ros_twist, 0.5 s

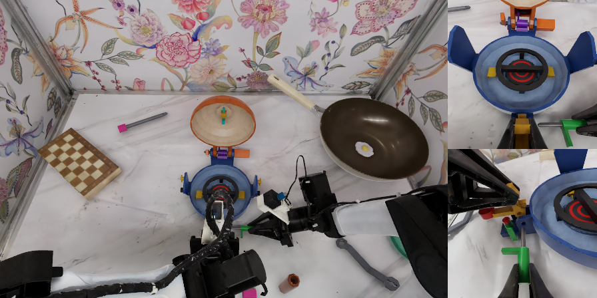R 234 -78 32, -6 92 -38, 97 -3 -23, 12. L 226 13 73, 85 -6 -52, -4 -100 5, 15. Camera 8 8 696, 58 -1 -81, 0 -100 1

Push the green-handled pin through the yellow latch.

right_twist: {linear: {x: 0.000, y: 0.000, z: 0.000}, angular: {x: 0.00, y: 0.00, z: 0.00}}
right_gripper: {position: 0.000}
left_twist: {linear: {x: 0.003, y: -0.030, z: -0.002}, angular: {x: -0.04, y: -0.01, z: -0.02}}
left_gripper: {position: 0.000}
